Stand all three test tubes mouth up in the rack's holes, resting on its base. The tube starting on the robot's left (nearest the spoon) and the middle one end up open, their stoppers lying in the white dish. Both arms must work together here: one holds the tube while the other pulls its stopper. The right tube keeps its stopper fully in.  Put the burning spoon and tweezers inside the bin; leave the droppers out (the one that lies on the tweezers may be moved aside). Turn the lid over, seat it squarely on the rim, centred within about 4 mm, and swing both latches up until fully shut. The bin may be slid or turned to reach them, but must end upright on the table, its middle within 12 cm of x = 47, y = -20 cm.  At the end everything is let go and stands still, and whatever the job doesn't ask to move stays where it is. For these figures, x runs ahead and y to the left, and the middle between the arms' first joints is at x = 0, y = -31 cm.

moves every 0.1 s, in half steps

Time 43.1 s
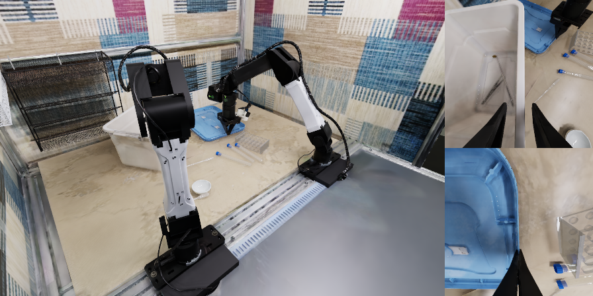C533 R511634492499600499555500416001 L456594439509575565596512474040

R503440496 L511440494
R502446498 L513468486494500497500
R500454500 L513488482492500499500
R496460501 L511500482492500499500
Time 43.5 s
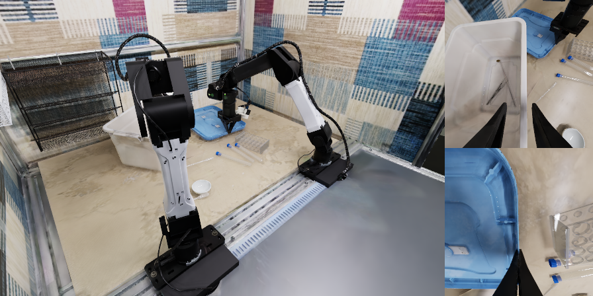C533 R512632491502600498556498417001 L456589440509575566596511474040

R496462501 L509500483
R496462501 L508496487
R495466503 L506496489
R491472505503502505500 L506494491
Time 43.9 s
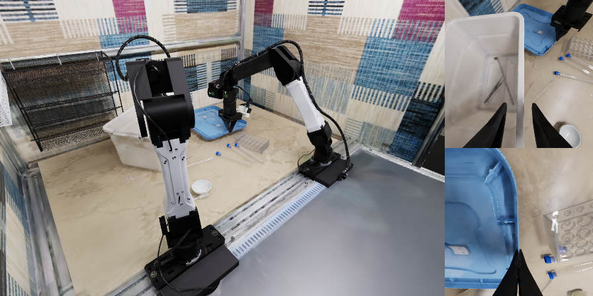C533 R513629490503600496556495417001 L457590439510577564596509474040

R486478510505502507500 L503492494
R484486511507502507500 L501492496
R486492510505502507500 L498494498
R486496510505502507500
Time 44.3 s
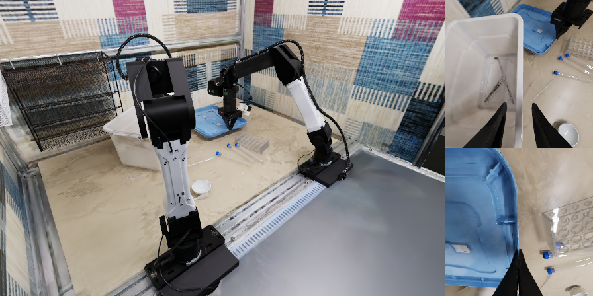C533 R513627490503600497556496417001 L457589438509576564596510474040

R488500508503502505500
R491500507
R493500505
R495500505
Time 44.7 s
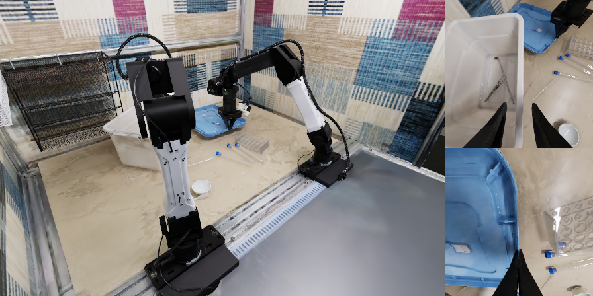C533 R512627491501600498555497417001 L457589438509577564596510474040

R495500503
hold
hold
R502504498
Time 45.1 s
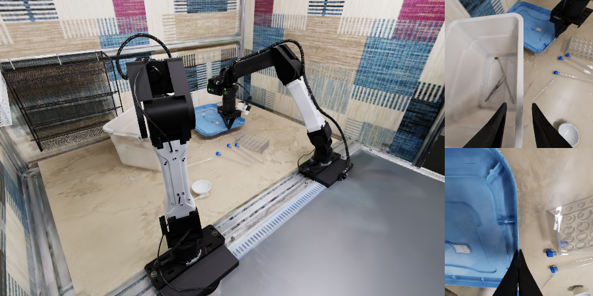C533 R511627491500600498555499417001 L457589438509577564596510474040

R502504498
R502506498
R504506499
R502504498
R502504498
R506490499506498503500 L500482498506502501500
R510476500509498506500 L501464496510502502500
R520438499522496514500 L509430493522502502500
R528398503535494522500 L517404493532502501500
R533362508547490532500 L541398507543502495500
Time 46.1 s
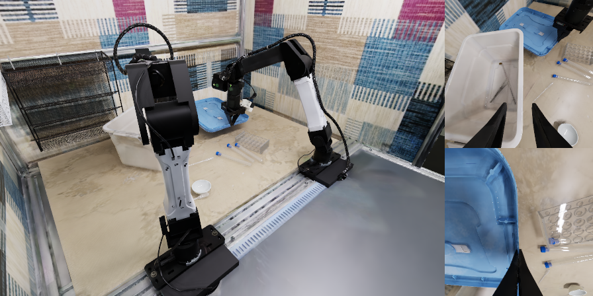C533 R516618490494600506555508417001 L458578437507570571596516475040

R531342511556486540500 L561404521553500487500
R518354511555484546500 L591420540567500475500
R508374512551482547500 L611428551577502466500
R494402511545478548500 L616424560590500462500
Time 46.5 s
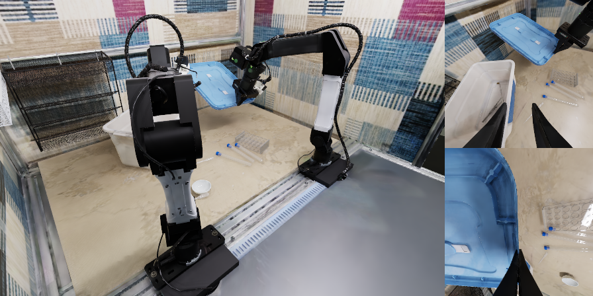C533 R522595488469591528554541426001 L474569439514545588596514477040

R482418513540476549500 L610410567600496460500
R467422513535474555500 L602400566608490460500
R456418511534470563500 L599392561613488456500
R446412509533466570500 L586398555607486457508
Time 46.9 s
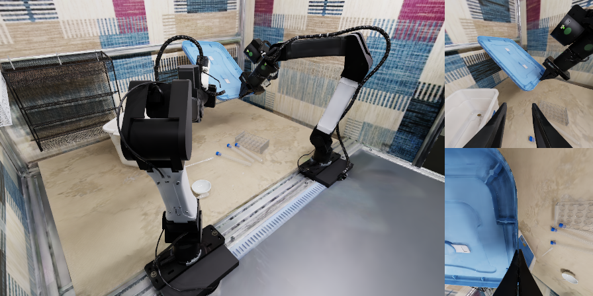C533 R522587487448578535549560437001 L493563449520505598598507479041

R440408504534462577500 L580410542600486458508
R437400501533460581500 L555420522585488464507
R435392499537458583500 L530426503572488470500
R436382495538458586500 L498432488552488478500
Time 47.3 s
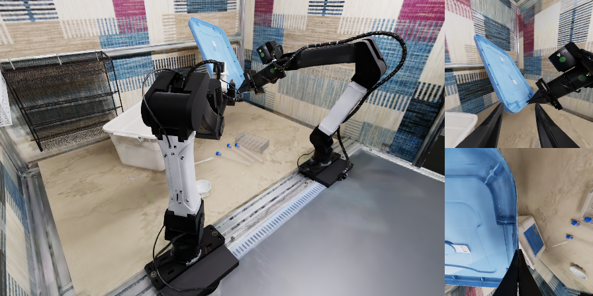C533 R519581487424556532534577446001 L506558456518472594598501482049

R437374491540456588500 L485442483537490484500
R443370486542458588500 L484458487522494490500
R450366483542460586500 L489480494514496492500
R460378483538466573500 L494494499507498495500
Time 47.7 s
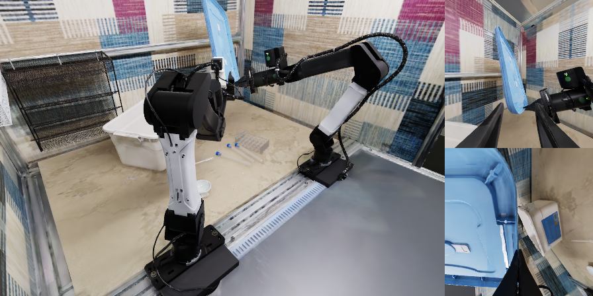C533 R512573487406526523514589456001 L504552454513461591599499485049

R470392485534470563500 L496496499505498495500
R482416487529478545500 L498502502
R490438488525486533500 L499508504
R494452489523490522500 L501508504
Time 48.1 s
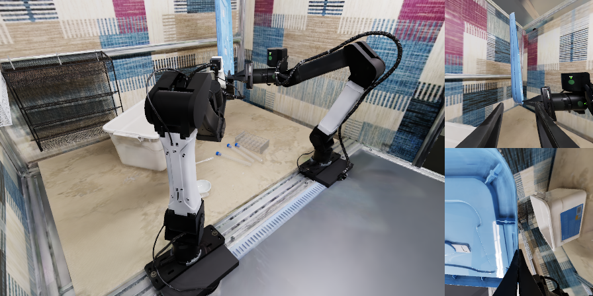C533 R509565486402508518501592462001 L503551454511459590599497486049

R495464491519492517500 L501506504
R495472493518494513500
R497474493516494513500
R497476495516496511500
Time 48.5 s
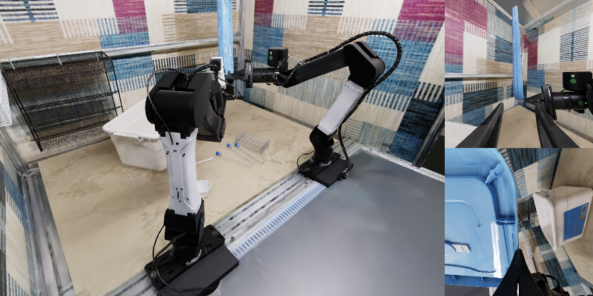C533 R509564486401505516499593464001 L503552454511459590599497487049

R498478498514496511500
R498478498513498508500
R500480500511500506500
R502486500507500505500
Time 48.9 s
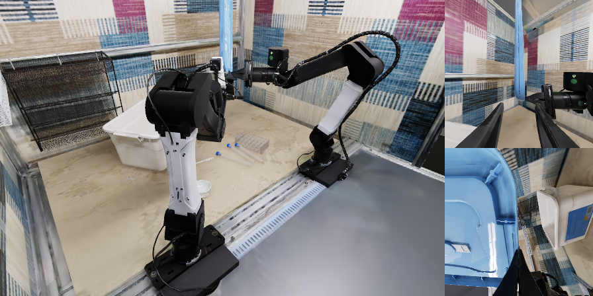C533 R509561485401501514496595469001 L503551454511459590599497487049

R502492502
hold
hold
R500506502
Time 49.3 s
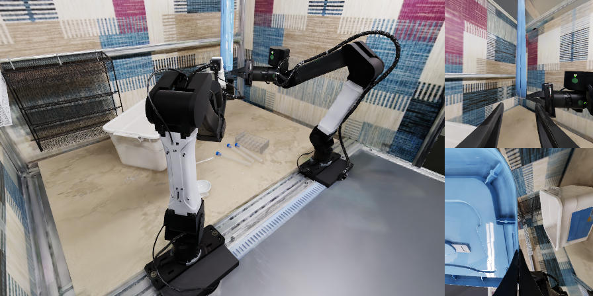C533 R509560485401499514495595471001 L503552454511459590599497487049

R500506500
R500506500
R500506500
R500506502
R500504502
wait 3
L502494512
L506484525502500498500
L508478538
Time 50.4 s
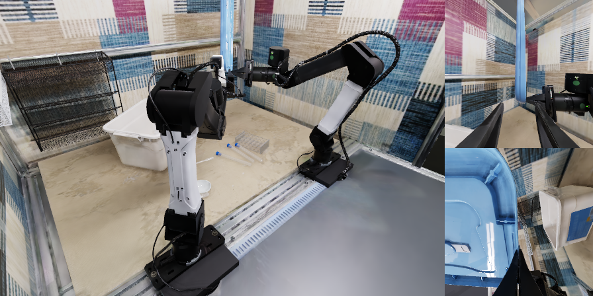C533 R509560485401499514495595470001 L504550457511458590599497487050

L509478542502498498500
L505484539
L504488535
L502496523
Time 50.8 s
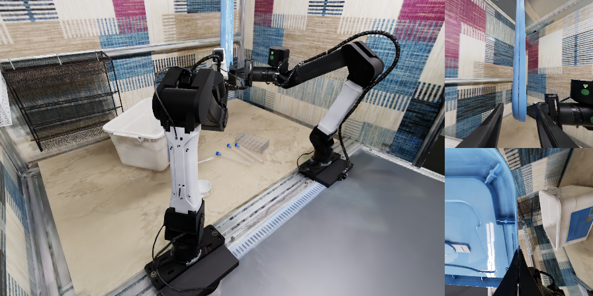C533 R509561485401499514495595470001 L505546463510456589599497487050

L500502512
L499506504
L500504502
hold
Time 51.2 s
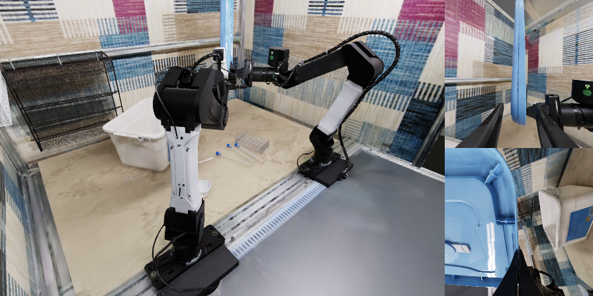C533 R509561485401500514495595470001 L505546464510457590599497487050

hold
hold
hold
L498500500500500500460
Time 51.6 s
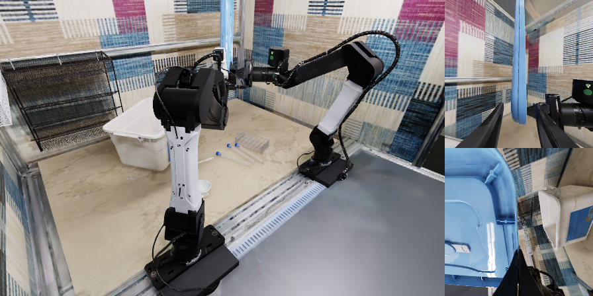C533 R509561485401500514495595470001 L505546464510457590599497487041

L500500500500500500460
L500500498500500500469
L500500498500500500482
L500500500500500500482
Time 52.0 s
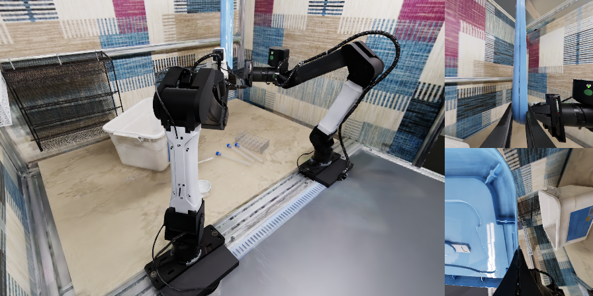C533 R509561485401500514495595470001 L505546464510457590599496488019

L500500500500500500482
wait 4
R500498500500500500520
R500498500500500500520
R500500500500500500515
R500500500 L497486493506500499490
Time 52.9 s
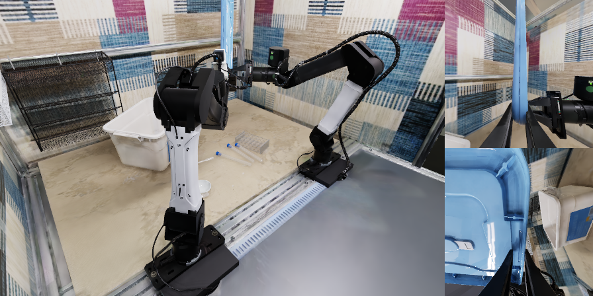C533 R509561485401500514495595470019 L505548465510460591599497488019

L497486493506500499490
L499486494506500499490
R517502497 L499486492506500499490
R536504494498500498500 L499488494506500499490
R559506490503500496500 L497488493506500499490
R573510486505498497500 L499490494
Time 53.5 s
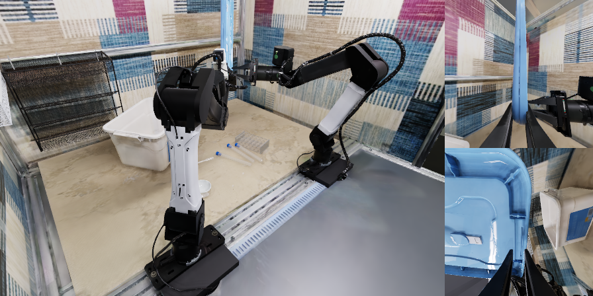C533 R515558486401498516493596472019 L505548464510459591599496488019

R554524491517492493500 L499492496
R527544496524484488500 L499494496
R498560510547476484500 L499494496
R485566518568470483500 L501494496
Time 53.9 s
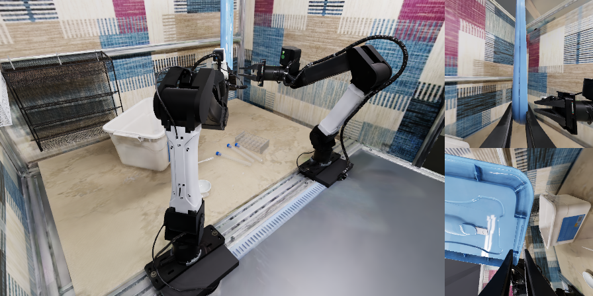C533 R520562488401499511497599487019 L505547464510458590599496488019

R475566528596462482500
R470552531620454486500
R459538536638448489500
R452546534640446487500
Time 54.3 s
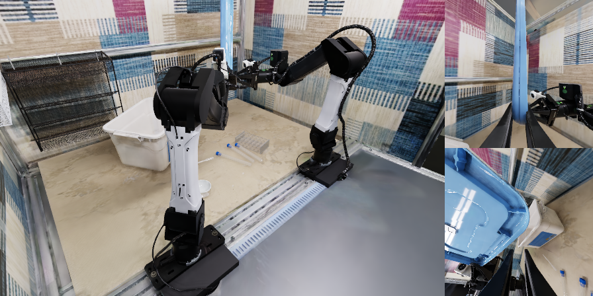C533 R514568497400506494502591541019 L505547464510457590599496488019

R433562535636446485491
R418580541635446480491
R407592545630450477491 L506502499
R400604542626450475500 L519500497500510500490
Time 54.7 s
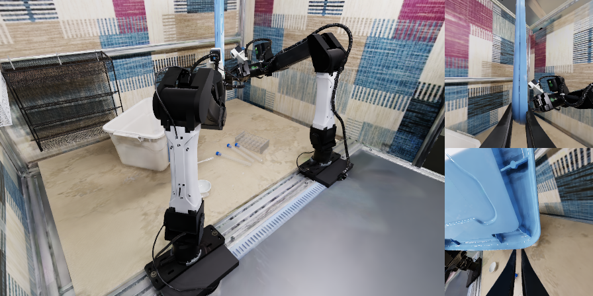C533 R504570507403516482493551586008 L500547465502458591600497497019

R407606533614456475500 L531500495500516498490
R420602527600462474500 L545500496500522500490
R448586507573470476494 L539506498498520502490
R465576480544476477494 L551506498497524504490
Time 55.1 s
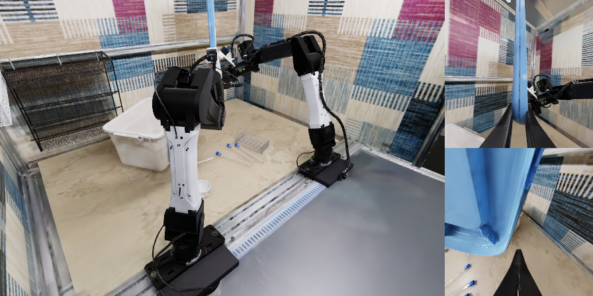C533 R494577518407532484484502599000 L496546464496457590600494502019

R479568458518480479500 L557504498499528506490
R478560450503482482500 L559502498499528508490
R478554448493484483500 L559500498499530508490
R477550445489486484500 L559500498499530508490
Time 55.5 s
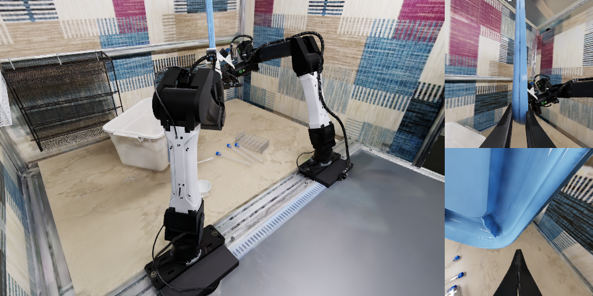C533 R494579518408536484480491597000 L496547465496458591600493502019

R476548447484488485500 L560500496501528508490
R484548461482494485500 L556494493503526509490
R484548463482494485500 L556494493503526509490
R486548463482494485500 L556494493503526509490
R486546465482494485500 L554492493503526509490
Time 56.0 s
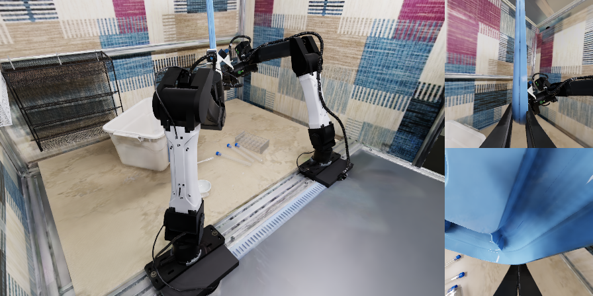C533 R493579517409537483478491597000 L497548465496459591600493501019

R486542465482494485500 L554492493505526509490
R486540465484494487500 L545490485504522515490
R486538465484494487500 L538490478502518523490
R486538465484494487500 L518496465495506540490
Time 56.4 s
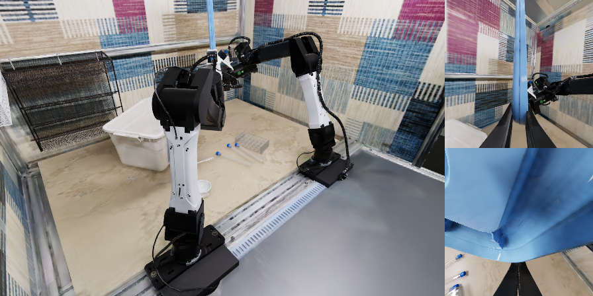C533 R493581515409538481476493597000 L496549464496460592600495503019

R487534469486496489500 L500502453489496555490
R493528481488498490500 L482508448483486566490
R504518499491504492500 L468512450480478572490
R512510512493506495500 L451520455479470576490
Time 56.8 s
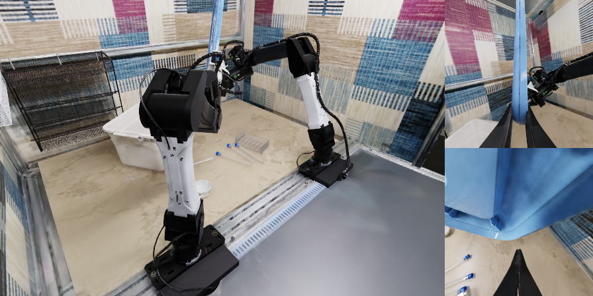C533 R489584508412540474470498596000 L495550456501468595598521506019

R515506521496508497500 L430524456479460576490
R516504525496510497500 L413522453479450576490
R512502522498508500500 L393514449483442576490
R511500518 L377506449487434577490
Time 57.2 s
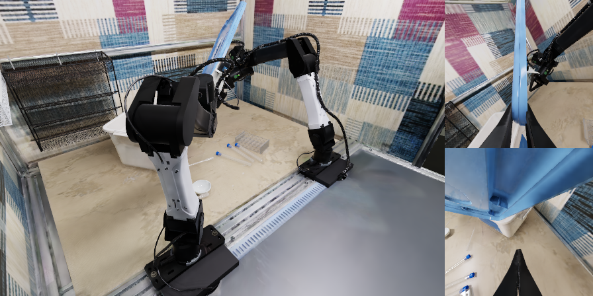C533 R490585510412541476474500597000 L493557449504481598584553507019

R508500512 L363502448489428577490
R504498503 L353506447489424575490
R495496491501496504500 L339516446487418575490
R494492487503494505500 L329530447482414572490
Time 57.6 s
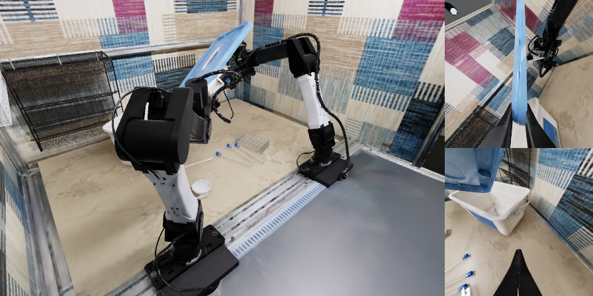C533 R491586513412542479477501597000 L487560442499484599561578513019

R496492489503494505500 L329538447478412567490
R496490489502494502500 L329546445477414563490
R496490489502494502500 L331548441476416559490
R498492489 L330554437474418556490
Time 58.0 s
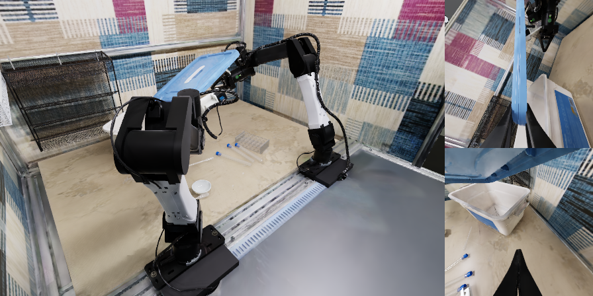C533 R491586513412542479477500597000 L475569436485491598536592514019

R497490491 L331556433473420554490
R499490494 L337566432467422551490
R499490496 L343566433467424549490
R500492498 L360542440477430543490
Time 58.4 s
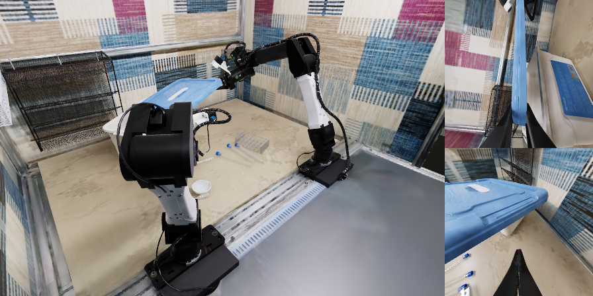C533 R491585512412541477475500597000 L464581430472502596515599502019

R500492500 L372520444484436536490
L388496455493442527490
L397484460500446522490
L403480463503448519490
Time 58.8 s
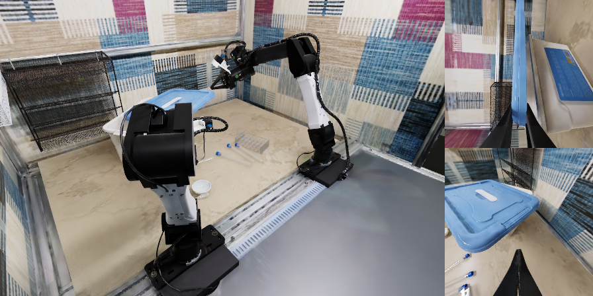C533 R491585512412541477474500597000 L461585429467505594507600497019

L405480464503450517490
L405480464504450515490
L405480464504450513490
L415482465504452511490
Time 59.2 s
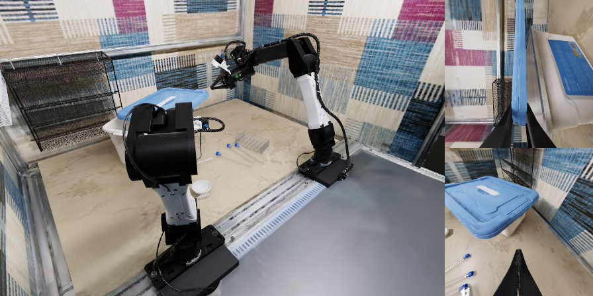C533 R491585512412541477474500597000 L456584427461503592503600498019

L434486471505460509490
L451492476501468504490
L463498480500474502490
L470502483500480500490
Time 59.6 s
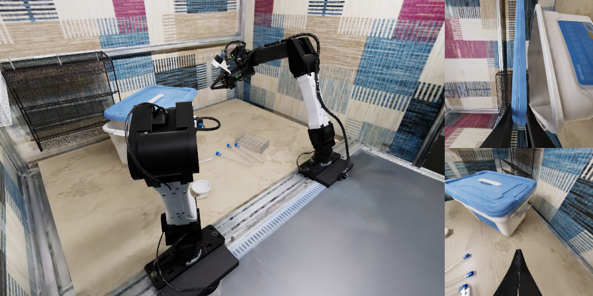C533 R491585512412541477474500597000 L451582425452500588500600500019

L478502486500484498490
L485502491500490498490
L493502495500494498490
hold
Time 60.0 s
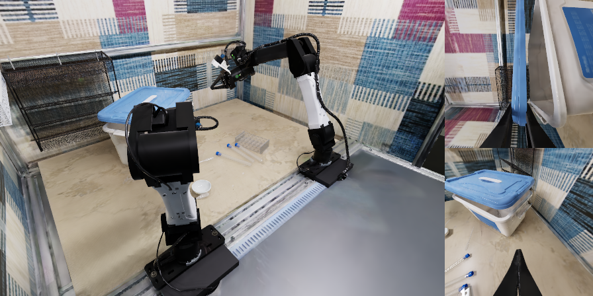C533 R491585512412541477474500597000 L449582424447500585499600500019

hold
hold
L504502503
L504502503
L504502503
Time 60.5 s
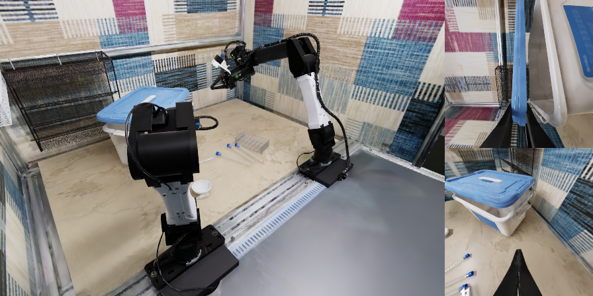C533 R491585512412541477474500597000 L448582424447500585500600500019

hold
hold
L499512506496506501490
L494524509492510501490
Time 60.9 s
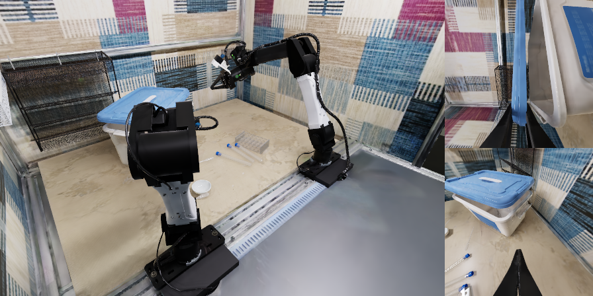C533 R491585512412541477474500597000 L448583424447500585500600500019

L494530509490510500490
L497532508491510503490
L503526505496508501490
L503520505500506502490
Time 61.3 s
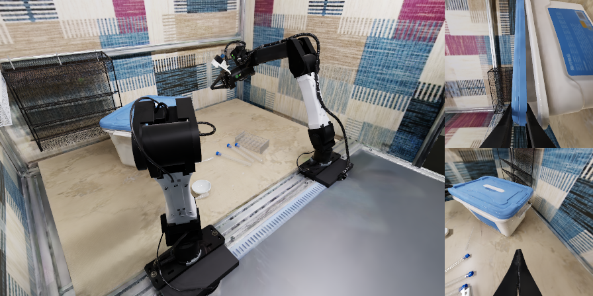C533 R491585512412541477474500597000 L447589425450505586501600495019

L504506503
hold
hold
hold
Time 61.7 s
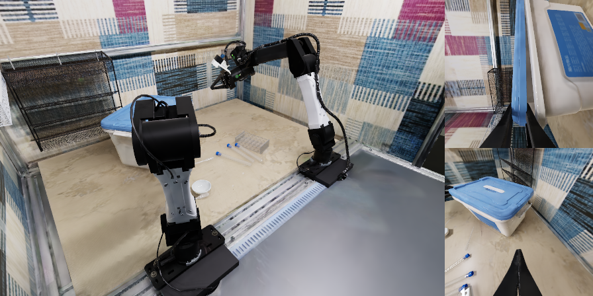C533 R491585512412541477474500597000 L448589425451504587501600496019

hold
hold
hold
hold
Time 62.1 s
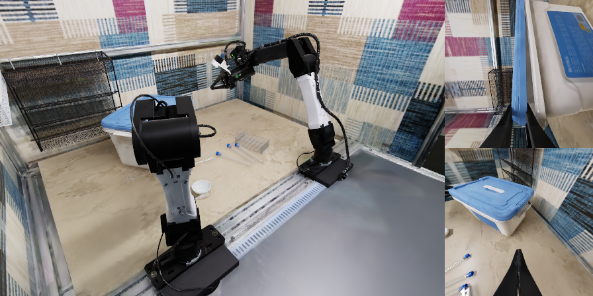C533 R491585512412541477474500597000 L448589425451504587500600496019

L499500496
L499500494
L502500490
L502500488
